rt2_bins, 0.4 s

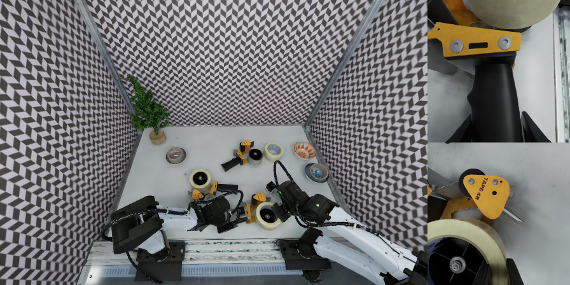R 149 -194 95, 33 22 -92, 58 -82 1, 19. L 114 -11 29, 10 -67 -73, -99 -14 0, 47. Camera -115 77 881, 63 0 -78, -1 -100 -1

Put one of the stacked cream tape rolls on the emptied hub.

0 128 128 127 128 128 129 255 128 128 128 128 128 128 156
